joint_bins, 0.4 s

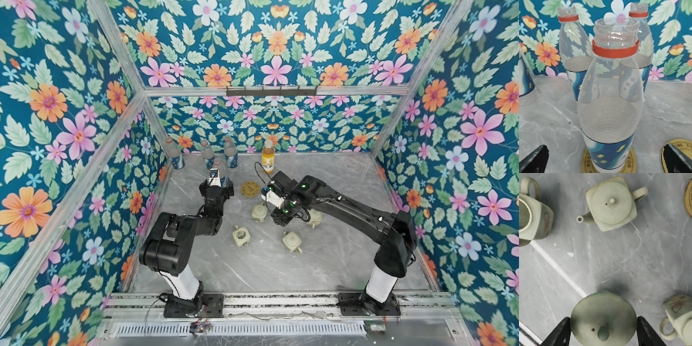R joints 48 104 94 -64 0 1, 264 -6 166, 17 20 -97, 75 -66 0, 52. L joints -13 97 35 49 -19 -4, 450 256 145, 97 11 -23, 11 -99 -3, 92. Camera -107 71 888, 63 0 -78, -1 -100 -1

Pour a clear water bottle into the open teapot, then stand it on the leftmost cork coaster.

139 148 157 106 126 120 112 160 88 118 106 161 134 254
